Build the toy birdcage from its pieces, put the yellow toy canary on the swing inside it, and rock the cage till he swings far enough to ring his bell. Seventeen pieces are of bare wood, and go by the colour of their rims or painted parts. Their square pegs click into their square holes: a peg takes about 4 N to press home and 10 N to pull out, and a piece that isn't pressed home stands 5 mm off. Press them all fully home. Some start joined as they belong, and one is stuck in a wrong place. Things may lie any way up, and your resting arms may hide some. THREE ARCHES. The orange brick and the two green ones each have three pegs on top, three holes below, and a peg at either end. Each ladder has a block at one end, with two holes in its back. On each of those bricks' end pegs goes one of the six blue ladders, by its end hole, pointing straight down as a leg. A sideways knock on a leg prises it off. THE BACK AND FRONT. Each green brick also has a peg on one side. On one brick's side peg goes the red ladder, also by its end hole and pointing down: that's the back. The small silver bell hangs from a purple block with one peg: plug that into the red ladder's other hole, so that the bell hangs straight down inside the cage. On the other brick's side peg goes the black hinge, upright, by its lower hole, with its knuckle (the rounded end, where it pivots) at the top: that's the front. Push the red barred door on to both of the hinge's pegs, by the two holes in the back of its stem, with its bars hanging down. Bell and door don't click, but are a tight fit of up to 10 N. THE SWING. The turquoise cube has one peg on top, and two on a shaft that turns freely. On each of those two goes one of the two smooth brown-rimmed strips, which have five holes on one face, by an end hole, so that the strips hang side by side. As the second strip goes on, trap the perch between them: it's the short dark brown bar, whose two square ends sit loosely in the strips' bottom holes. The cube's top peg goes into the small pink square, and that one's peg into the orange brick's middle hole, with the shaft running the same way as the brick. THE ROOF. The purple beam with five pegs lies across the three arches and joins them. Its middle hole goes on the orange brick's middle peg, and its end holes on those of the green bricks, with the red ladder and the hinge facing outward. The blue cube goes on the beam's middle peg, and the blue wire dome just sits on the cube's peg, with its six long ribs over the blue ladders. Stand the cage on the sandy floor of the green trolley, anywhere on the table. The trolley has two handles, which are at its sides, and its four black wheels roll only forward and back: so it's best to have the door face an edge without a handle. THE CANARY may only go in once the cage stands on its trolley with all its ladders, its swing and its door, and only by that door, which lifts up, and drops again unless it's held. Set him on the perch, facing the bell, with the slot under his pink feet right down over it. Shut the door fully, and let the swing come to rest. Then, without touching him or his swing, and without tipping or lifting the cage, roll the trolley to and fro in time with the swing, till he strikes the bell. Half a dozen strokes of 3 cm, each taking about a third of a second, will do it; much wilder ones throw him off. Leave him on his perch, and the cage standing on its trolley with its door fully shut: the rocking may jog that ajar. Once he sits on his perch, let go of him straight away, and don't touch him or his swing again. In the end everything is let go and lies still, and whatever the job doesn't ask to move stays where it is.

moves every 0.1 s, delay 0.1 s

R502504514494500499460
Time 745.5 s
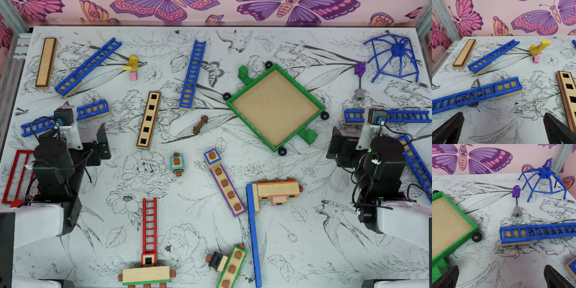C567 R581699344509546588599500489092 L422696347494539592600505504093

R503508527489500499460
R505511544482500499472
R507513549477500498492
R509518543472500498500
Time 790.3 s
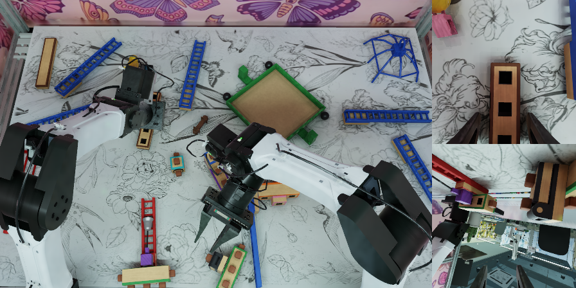C567 R493687277448551432584519450031 L457716366507587549599500486054

L502499502
L502499501
hold
hold
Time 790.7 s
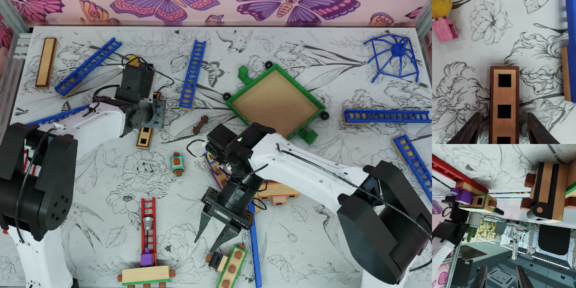C567 R493687277448551432584519450031 L458716366508586550599500486054

hold
hold
hold
L500501500500500500460
L500501500500500500460
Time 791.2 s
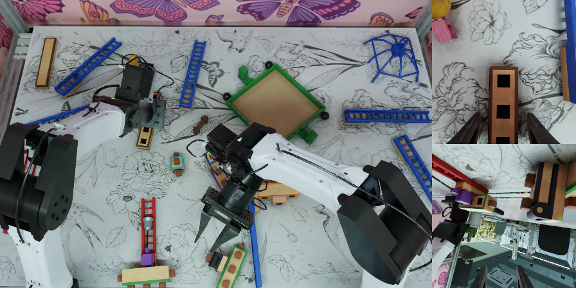C567 R493687277448551432584519450031 L458716366508586550599499486045

L500501500500500500464
L500500500500500500470
L500500500500500500470
L500500500500500500470
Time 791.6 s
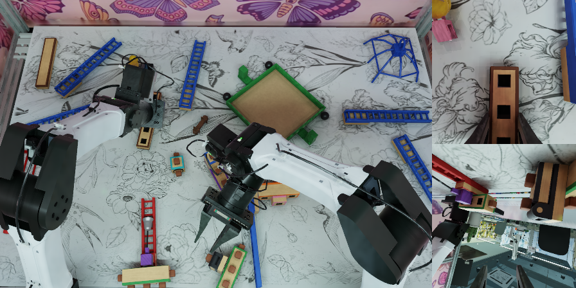C567 R493687277448551432584519450031 L458716366508586550599499486031

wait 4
L500496500
L500491500
L498478499499497500490
L496465498499494499490
L489460494497481495490
L482457491496468492490
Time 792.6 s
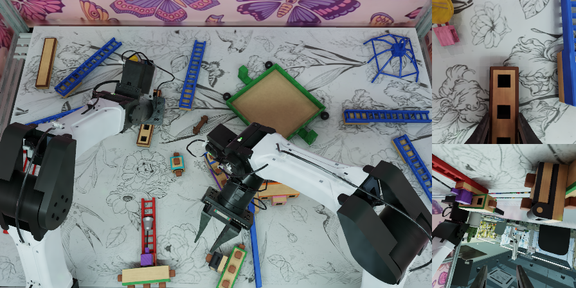C567 R493687277448551432584519450031 L458713367508587548599498488031

L476458488496459491490
L472461486496454491490
L469469480495451493490
L467474477495450494490
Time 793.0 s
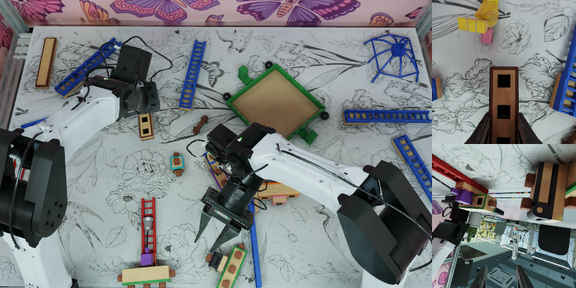C567 R493687277448551432584519450031 L454704367499589546597490522031

L466481473495449496490
L464486470495448498490
L463493467495448501490
L463500464494448504490
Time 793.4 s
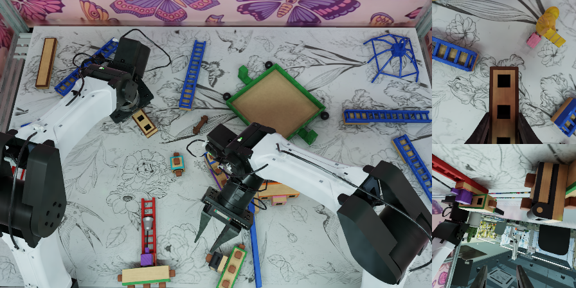C567 R493687277448551432584519450031 L447700362485592537576487564031

L462509461493449508490
L461518458491449511490
L461521455492451514490
L461519455493452517490
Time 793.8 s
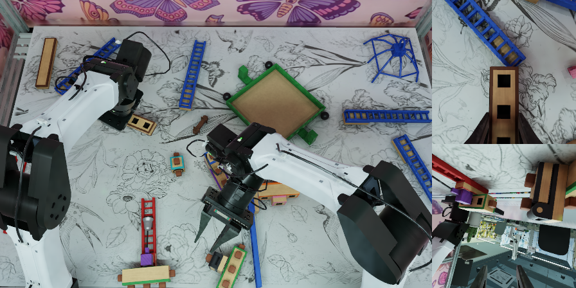C567 R493687277448551432584519450031 L439703356468592522539492592031

L469520464495466515490
L478522475497478512490
L484514481498489509490
L487507483497494508490
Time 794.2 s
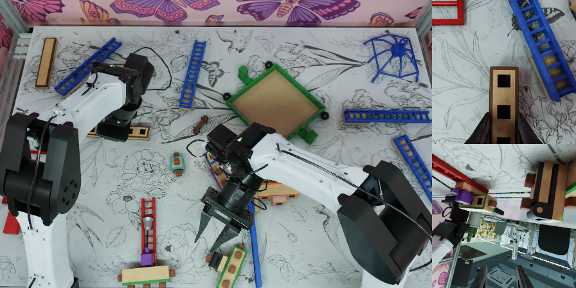C567 R493687277448551432584519450031 L433711350456590507509496600031

L489501486497497507490
L489499487496498507490
L490499486495498506490
L490499485495499506490
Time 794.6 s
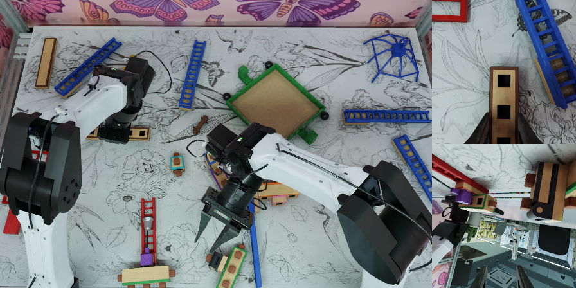C567 R493687277448551432584519450031 L432713349455589507506495600031

L491499485495499506490
L493500487495499505490
L496498492497500503490
L499498497
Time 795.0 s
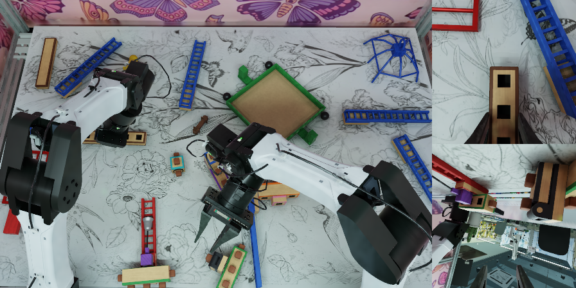C567 R493687277448551432584519450031 L430713346450587504504498600031

hold
hold
hold
hold
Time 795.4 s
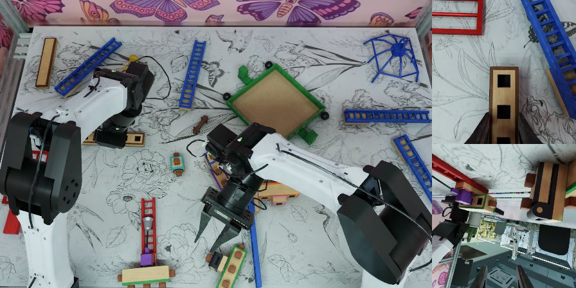C567 R493687277448551432584519450031 L429712346449586503504500600031

L501503501
L501506501500500498490
L501509501
L502509501
L502511502
L502512503
L503511504
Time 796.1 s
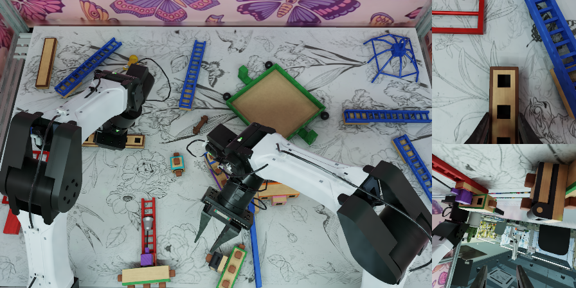C567 R493687277448551432584519450031 L429714345449586502504500600031

L503509504
L503506504
L503504503
L503504503
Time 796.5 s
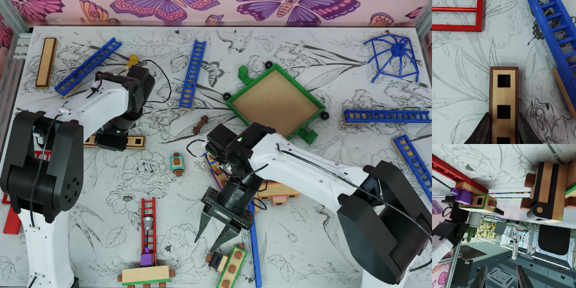C567 R493687277448551432584519450031 L429715345449586502504500600031

L502504502
L502504501
L501503500
L501502500
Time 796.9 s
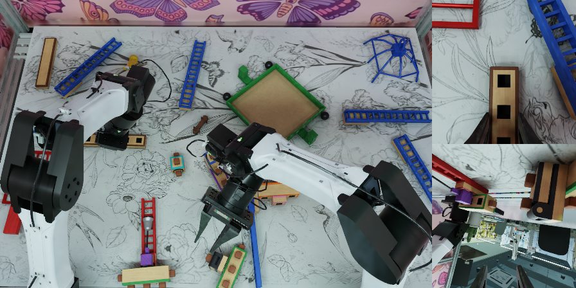C567 R493687277448551432584519450031 L429716346450587503504499600031

L501502500
L501502500
hold
L501502500
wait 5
L501501500500500499524
L500501500500500499524
L500501500500500500522
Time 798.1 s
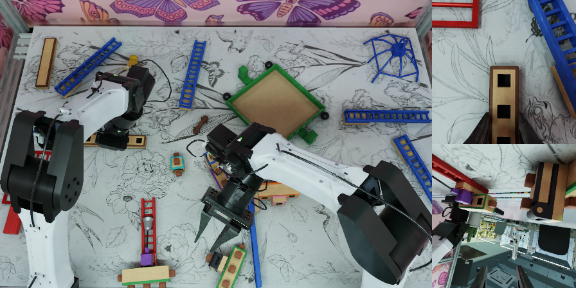C567 R493687277448551432584519450031 L430716346451587503505499600042

L498498499
L498498499
L498498498
L498498498
L498498498
L498498499
L498498499
L498498499
L498498499
L498498499
L498498499
L499498499
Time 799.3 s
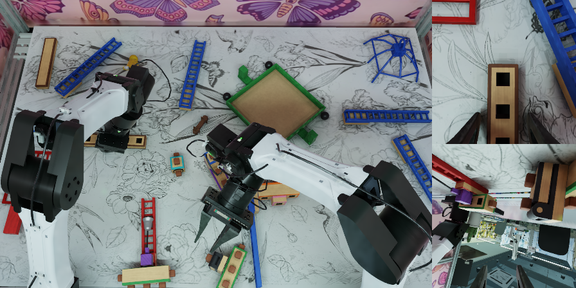C567 R493687277448551432584519450031 L430717346452588503505499600054

L499498499
L500498500
L500498500
L500498500
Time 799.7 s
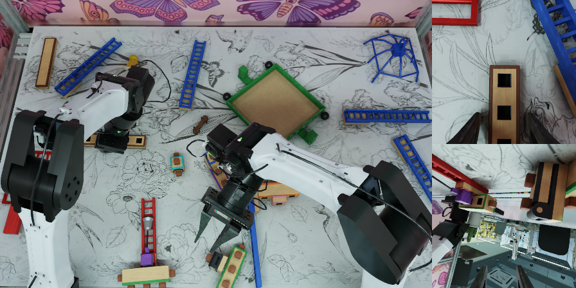C567 R493687277448551432584519450031 L430717346451587502505500600054

L500498501
L500498501
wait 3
R504495513502504501500 L502494501
R508490526503508503500 L504490501
R514483542505514505500 L509480501502501500500
R520477554507518506500 L513471504504502500500
R523473555509519507500 L523464509512509503500
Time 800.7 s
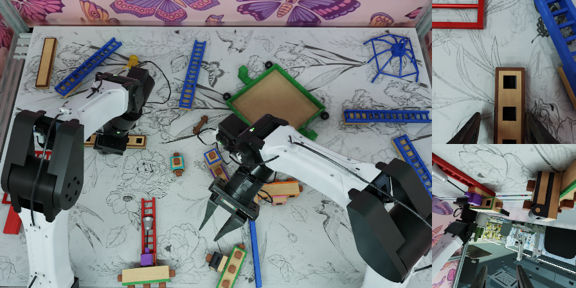C567 R496684285441551438579522443031 L429716344450587500504502600054

R524472553510518506500 L532459512520516506500
R522475545509515505500 L539452511529522510500
R520478539508513504500 L544449512535525511500
R512486524505508503500 L545444509541525511500
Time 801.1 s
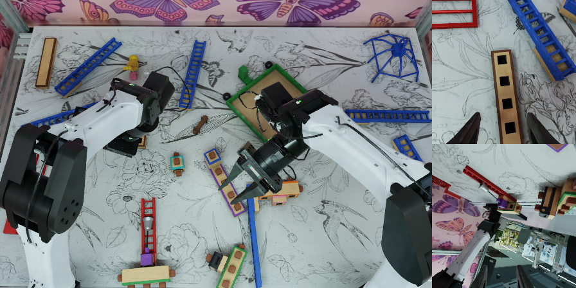C567 R505677301427552456565532430031 L439706343446581521521489597054

R506492513503504502500 L545439507545524510500
R501495506502501501500 L543437497546522509500
R499495504 L543436490547520507500
R499495504 L542446478544520507500
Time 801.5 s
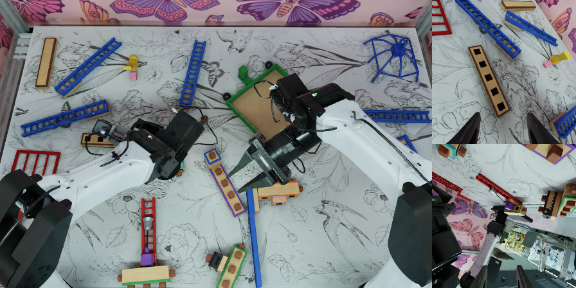C567 R508675304424552461561533428031 L452694338450560563550461577054

R499495505 L541455468540520507500
R499496504 L541479467528521512500
R500498503 L541497469519521517500
L539517478508520522500
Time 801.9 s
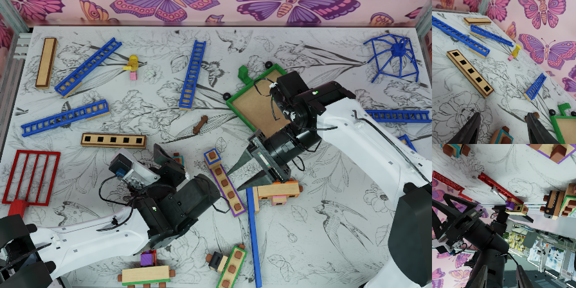C567 R507674305424552461560535428031 L464688324466532589574451546054

L537533482500519527500
L533539486495518529500
L530540485493519529500
L522531492495516522500
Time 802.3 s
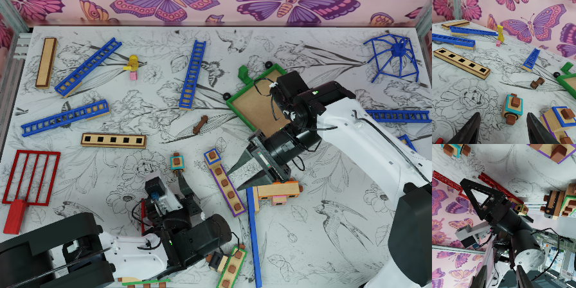C567 R507674305424552462560535428031 L473702317477526594594481528054

L516524499497513516500
L512512510499508507500
L512505518500506500500
L512498516501504496500
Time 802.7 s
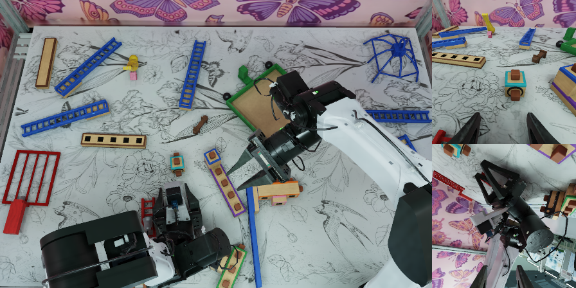C567 R507674305424552462560535428031 L475711315482526595598504518054

L511496511501504495500
L512496505501504495500
L510498503500504495500
L509499502500503495500
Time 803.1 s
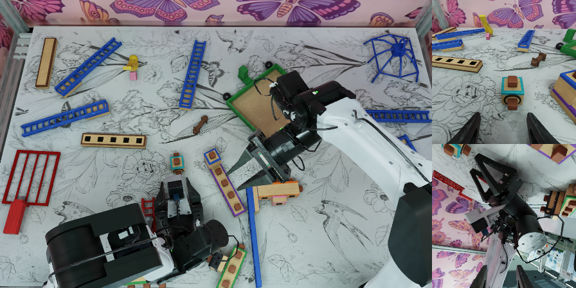C567 R507674305424552462560535428031 L475711318482525595598504517054

L508499502500503495500
L507499502500503496500
L505499502500502497500
L503499501
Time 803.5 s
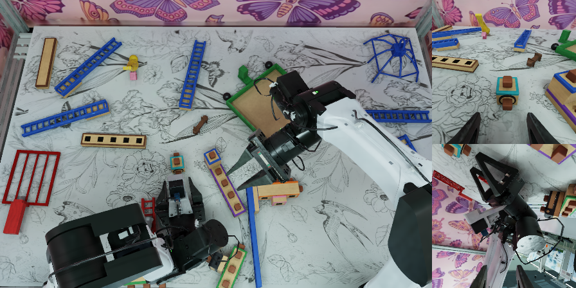C567 R507674305424552462560535428031 L477711318485526595599501515054

hold
hold
hold
hold
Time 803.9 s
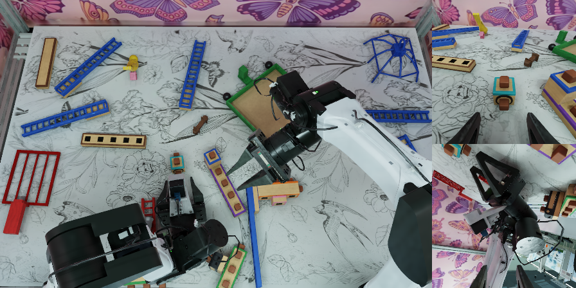C567 R507674305424552462560535428031 L478711318487526596599500514054

L498502508
L497504515
L497505520
L499504519
L503500516
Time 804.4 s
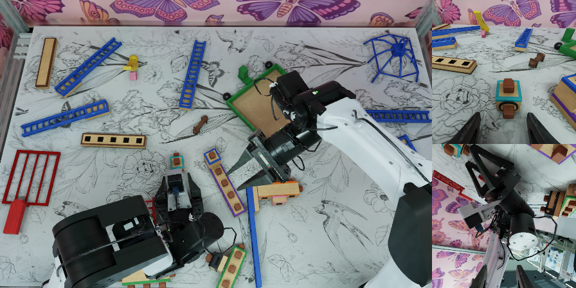C567 R507674305424552462560535428031 L475713322485527595599501515054

L506498512502502498500
L506497512502502497500
L505498512502501498500
L504498512
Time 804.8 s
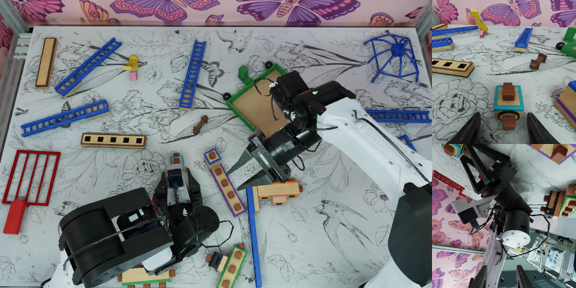C567 R507674305424552462560535428031 L475714325486526595599502514054

L503499513
L503499510
L503499508
L503500505
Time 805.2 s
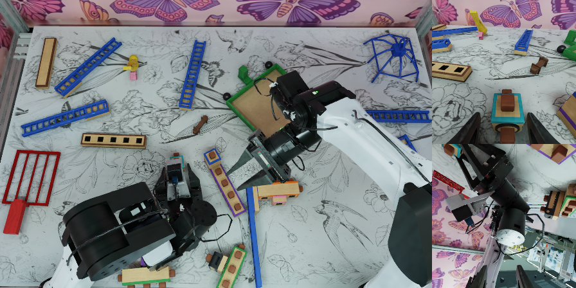C567 R507674305424552462560535428031 L475714328486526596599500514054

L503500504
L503500503
L503500503
L502500502
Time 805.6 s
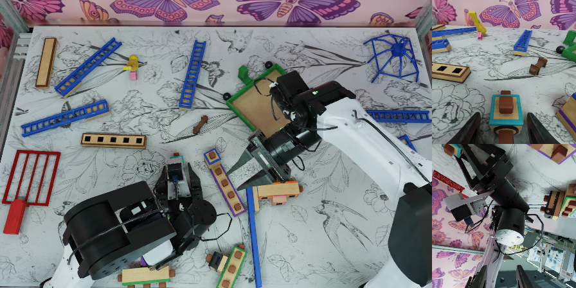C567 R507674305424552462560535428031 L476714328486526596599500514054

hold
hold
hold
L500500501500500499460
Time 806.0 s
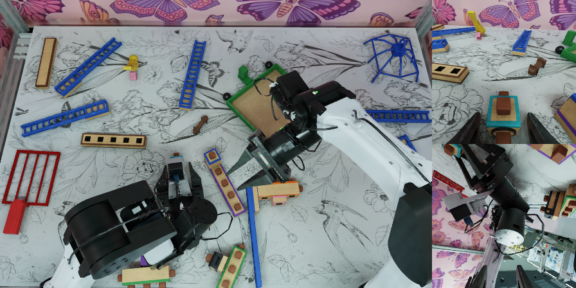C567 R507674305424552462560535428031 L476714329487526596599500514054

L500500501500500499460
L500500500500500499464
L500500500500500500470
L500500500500500500470
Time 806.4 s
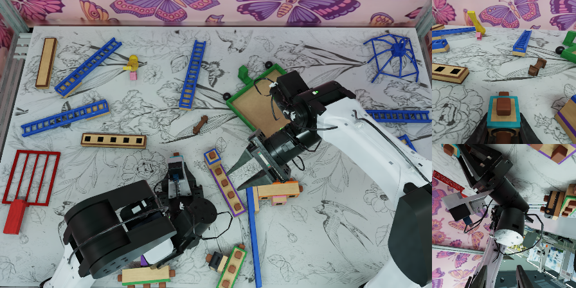C567 R507674305424552462560535428031 L476713329487526596599500514031

L500500500500500500470
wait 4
L500497500
L500494500
L500484500
L500475499
L495468514494499496490
L489466528489497493490
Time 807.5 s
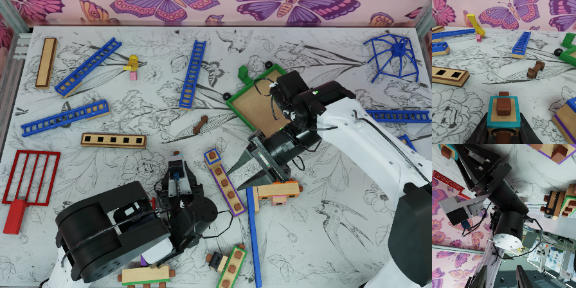C567 R507674305424552462560535428031 L477710330487526596599500513031

L477471537482495490490
L470478536476494488490
R489504504509496502500 L458484522470494485490
R478507509517491503500 L450486510465492481490
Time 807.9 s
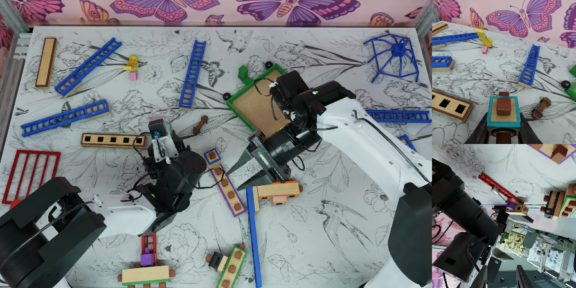C567 R507674305424553462560535429031 L469697344483539590597488523031

R463512516528486506500 L445488494463488477490
R451515520535481508500 L446490483462485474490
R445519523540480509500 L451499473461483472490
R442519525543480510500 L456504468461481471490
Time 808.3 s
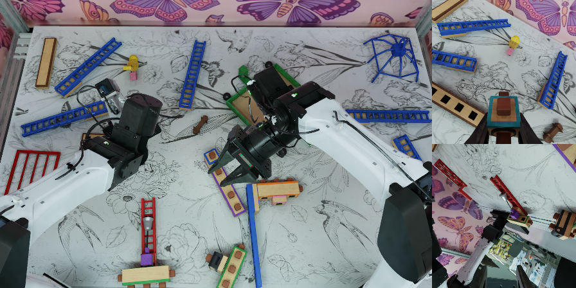C567 R497677308427558464567552448031 L450689351482567572586476544031

R439517526545480511500 L463509468463478470490
R436514527547480512500 L470511471465476470490
R433512527548481512500 L475521476465474470490
R432511526549481512500 L478525480466472470490
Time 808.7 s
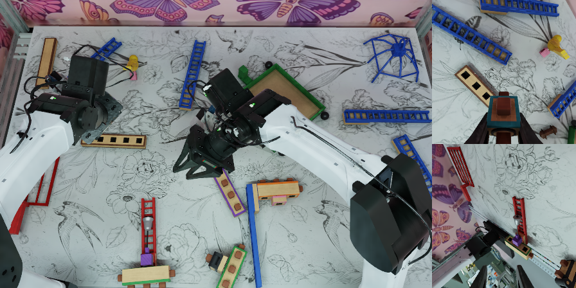C567 R479682313429565473570571488031 L435689349491590543564472572031

R431510524549482511500 L479524484468470470490
R430509523550483511500 L480520486470469470490
R430508521551484511500 L481516486472468471490
R431507520552484510500 L482515485473468472490
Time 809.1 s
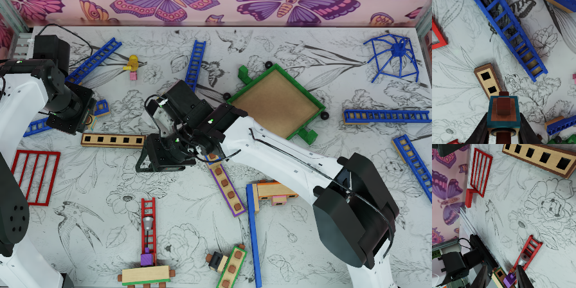C567 R459686316428568487562571534031 L423697350508598515530483594031

R435505519549486509500 L493518483480478479490
R440504518547488508500 L504521483486487487490
R450502516541492506500 L511513483491495492490
R458501514536494505500 L514506487494498495490
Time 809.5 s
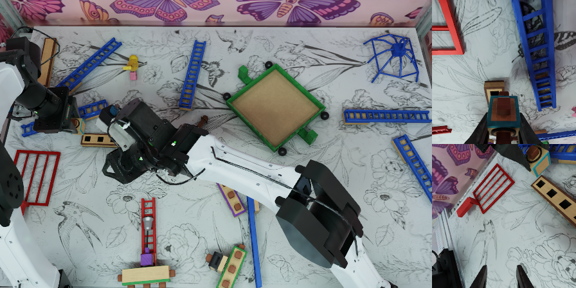C567 R441690318426567504550551570031 L416704349523597504505495600031

R471497513526497505500 L510503490495499497490
R482495512517498505500 L509502490495499498490
R489494511511500505500 L508503490495500498490
R490494509507500505500 L508502490495500498490
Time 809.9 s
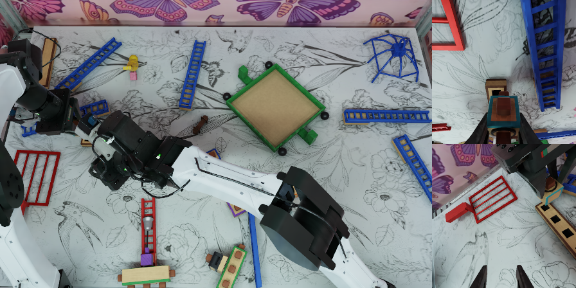C567 R435692320426565514546535582031 L417704349524597503504496600031

R491496508505501504500 L507502490495500498490
R491496507504501504500 L505502491496500499490
R492497505504501504500 L503502492497500499490
R494497503502500503500 L501501495
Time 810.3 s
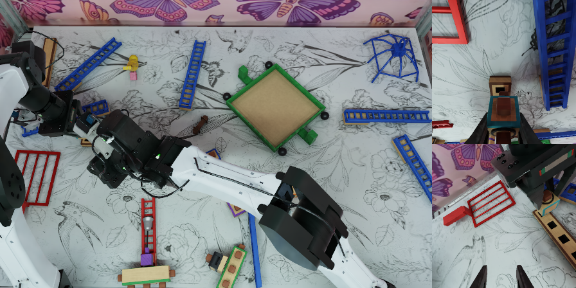C567 R434691321425563517545532583031 L419705347526597501504498600031

R497498501
L499498501
R500502499 L499498501
R500501498 L499498502
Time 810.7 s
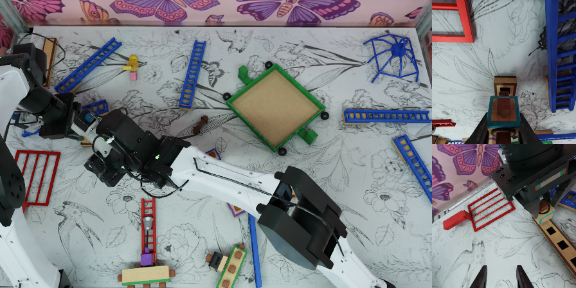C567 R433690322423561518545532584031 L419705346526596499504500600031

R500501498 L499498502
R500501498 L499498502
R500501498 L499498502
L499498502
L499499502
L499499502
L499499502
L500501502
L500503502501500501490
L500503502
L500503502
L500503502
L500503501
L500503501
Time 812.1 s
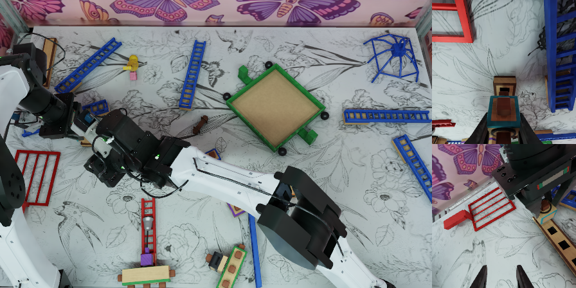C567 R433690322423562517545532584031 L419705346526597499504500600031

L500503501
L501503501
L501502499
L501502498
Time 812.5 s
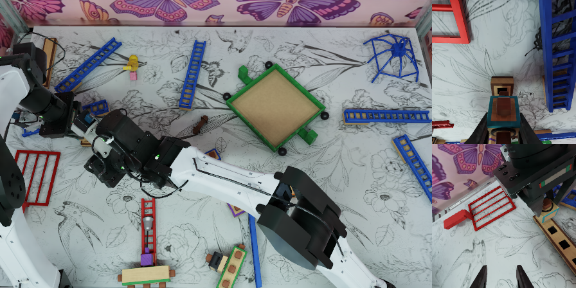C567 R433690322423562517545532584031 L419705347526597500504499600031

L501502498
hold
hold
hold
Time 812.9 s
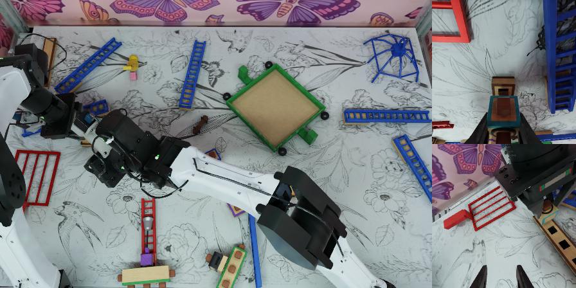C567 R433690322423562517545532584031 L420706347526597500504499600031

L499501499
L498502499
L498502499
L498501500
L498500500
L498500501
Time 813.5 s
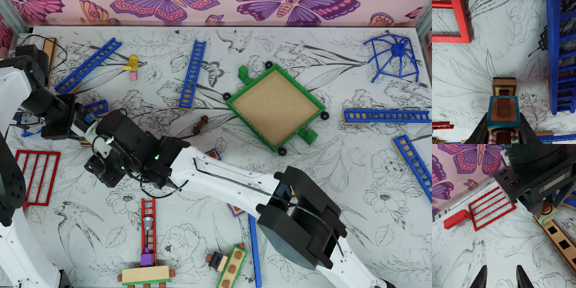C567 R433690322423562517545532584031 L420706346526597500504499600031

L498500500
hold
hold
L498501500
L499502500
L499503500
L500502500
L500502500
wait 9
L499503499
L499504499
L499504499
L500504499
L500504499
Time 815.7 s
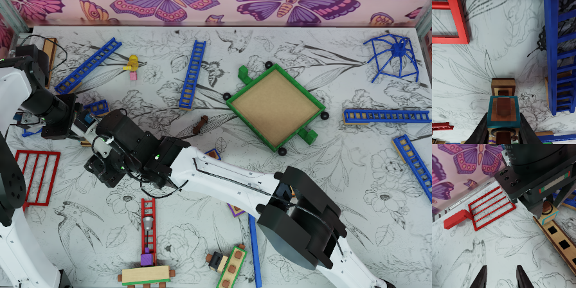C567 R433690322423562517545532584031 L420707346526597500504499600031

L500504499
L500503500
hold
hold
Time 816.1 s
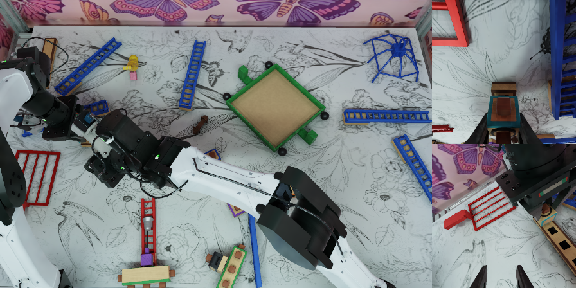C567 R433690322423562517545532584031 L420708346526597499504499600031

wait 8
L499501500
L499504499500500501490
L496511497498500502490
L494517495497500504490
L492521493495501505490
L490524492494501507490
L490522492494501506490
L490521492495501506490
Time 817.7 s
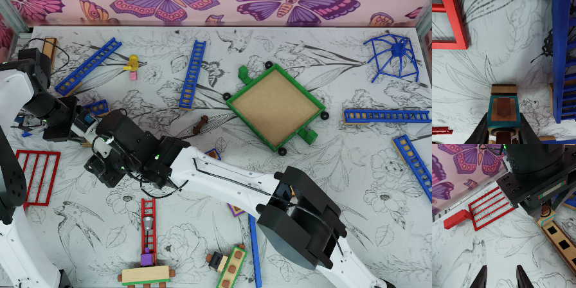C567 R433690322423562517545532584031 L420709346526597499504500600031

L490521492495501506490
L490521492495501506490
L493515494496500504490
L496509496498500503490
L498504498499500501490
L501499500500500499490
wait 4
L500499500500500500525
L500499500500500500525
L500499500500500500522
hold
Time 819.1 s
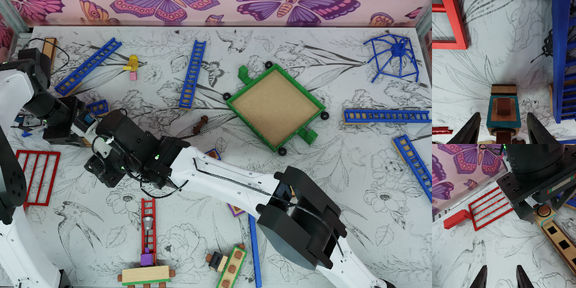C567 R433690322423562517545532584031 L420709346526597499504500600054

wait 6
R509499514501503500500 L499493500
R518498528501506499500 L498486500
R530497545501510498500 L499475502503503502500
R541496558501514498500 L500468503506506503500
